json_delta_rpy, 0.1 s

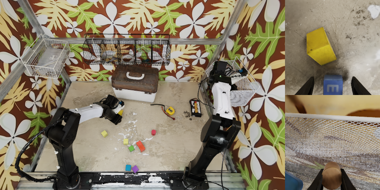R 413 -566 303, 19 -86 -48, -98 -21 0, 28. L 374 122 21, 25 -20 -95, -60 -80 1, 58. Camera -108 -60 898, 62 0 -78, 0 -100 0

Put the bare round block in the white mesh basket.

{"right": {"grip": 0.00}, "left": {"grip": 0.60}}
